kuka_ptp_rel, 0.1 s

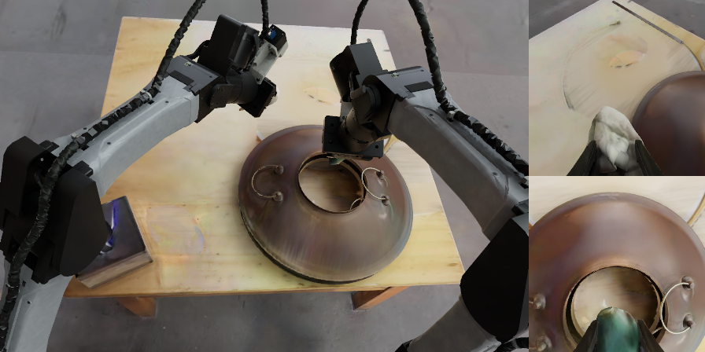R joints 16 102 88 -60 8 21, 382 -217 144, 30 -6 -95, -12 -99 2, 33. L joints -34 133 122 -29 7 7, 513 -77 167, 56 -53 -64, -70 -72 -2, 34. Camera 3 -1 704, 50 -10 -86, -5 -99 9

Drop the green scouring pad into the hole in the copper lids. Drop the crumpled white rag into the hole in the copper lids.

R: PTP_REL {A1 0.18, A2 0.27, A3 -2.56, A4 2.85, A5 0.10, A6 0.17}
R: GRIP(31.1)
L: GRIP(30.3)
